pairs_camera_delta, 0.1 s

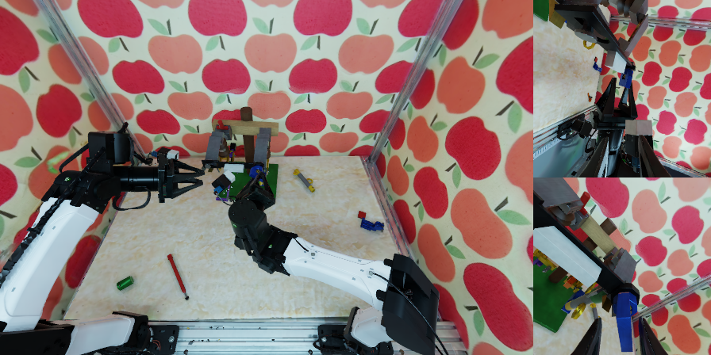R -26 6 612, 9 -74 66, 65 -46 -61, 35. L -171 1 548, 90 -1 43, 27 -77 -58, 29. Camera 798, 0 -65 -76

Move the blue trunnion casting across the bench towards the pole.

R: position x=+0 y=-2 z=-4 rotation rx=+1.0 ry=-1.1 rz=+0.9 grip=+1 | L: position x=+0 y=+0 z=+0 grip=-1
